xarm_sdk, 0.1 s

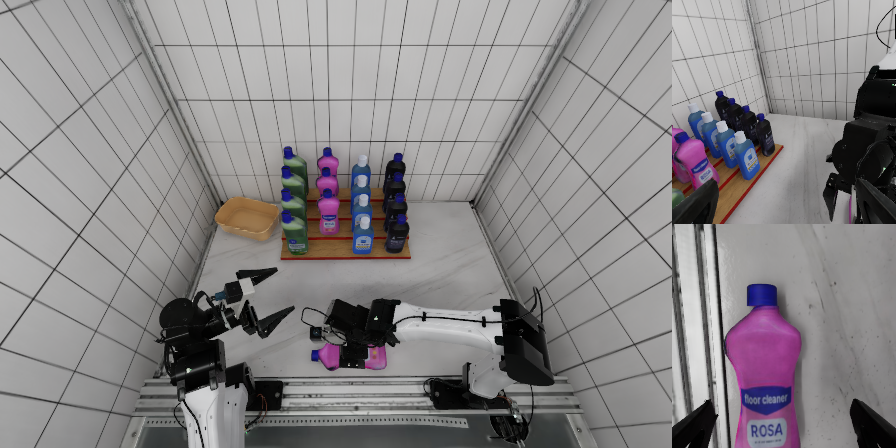R 111 34 104, 10 30 -95, 99 -1 10, 92. L 147 179 345, 48 -88 3, -87 -48 -14, 91. Camera -120 54 889, 64 0 -76, 0 -100 -1
right.set_servo_cartesian([110.9, 34.3, 104.2, 173.9, -17.4, 91.1])
right.set_gripper_position(846)
left.set_servo_cartesian([147.3, 179.2, 345.2, -75.6, -81.9, -165.4])
left.set_gripper_position(840)

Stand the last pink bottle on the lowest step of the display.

right.set_servo_cartesian([99.9, 6.2, 82.7, 177.2, -9.5, 90.8])
right.set_gripper_position(848)
left.set_servo_cartesian([147.6, 179.3, 345.1, -75.6, -81.9, -165.3])
left.set_gripper_position(850)
